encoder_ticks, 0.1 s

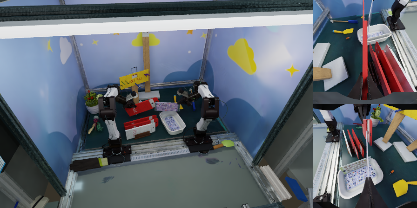R joints -8 69 61 -75 -55 -85, 214 -189 227, 20 80 -57, 98 -19 8, 1. L joints -6 86 70 -66 52 85, 265 146 199, 2 -80 -61, -100 4 -8, 9. Camera -795 143 1051, 77 -12 -62, -15 -99 0
1961,2828,2743,1199,1426,1080,1,1985,3030,2846,1299,2640,3013,9

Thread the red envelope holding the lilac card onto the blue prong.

1956,2827,2757,1176,1397,1078,0,1990,3033,2830,1299,2616,3018,0
